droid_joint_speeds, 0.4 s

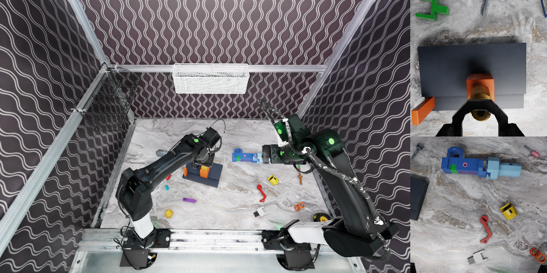R joints 27 78 105 -94 12 24, 238 -220 329, 42 -1 -91, 0 -100 1, 93. L joints -42 101 91 -62 -8 -25, 309 57 173, 32 -9 -94, -27 -96 -1, 42. Camera -104 45 890, 62 1 -79, 1 -100 0

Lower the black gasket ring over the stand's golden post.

[0.00, 0.00, 0.00, 0.00, 0.00, 0.00, 0.00, 0.00, 0.00, -0.09, 0.09, 0.00, 0.00, 1.00]
